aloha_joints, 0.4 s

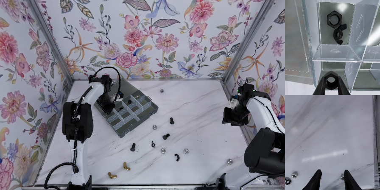R joints -18 93 78 -67 -2 -3, 303 -396 138, 13 0 -99, -26 -97 -3, 41. L joints -8 126 106 -69 0 41, 428 247 67, 3 0 -100, -75 -66 -2, 23. Camera -124 40 870, 64 0 -76, -1 -100 -1
[-0.135, 2.207, 1.852, -1.200, 0.006, 0.722, 0.24, -0.311, 1.628, 1.363, -1.173, -0.030, -0.056, 0.43]

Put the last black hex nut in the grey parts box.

[-0.136, 2.220, 1.794, -1.158, 0.002, 0.737, 0.09, -0.311, 1.628, 1.363, -1.173, -0.030, -0.056, 0.42]
